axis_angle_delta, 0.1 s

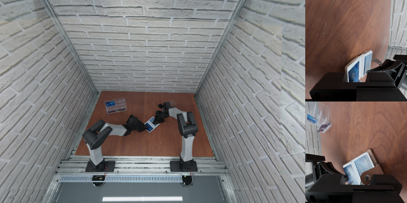R 340 -92 38, 5 72 -69, 13 -69 -72, 19. L 303 -27 31, 51 -58 -64, 44 -47 77, 13. Camera -118 -52 935, 62 -2 -78, -1 -100 2

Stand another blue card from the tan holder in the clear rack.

right position: -2.9 1.5 0.9; rotation: 0.44 0.86 0.26 8.1; gripper: 2.0
left position: -0.1 0.3 -0.5; rotation: 0.94 0.35 0.00 1.4; gripper: 1.4
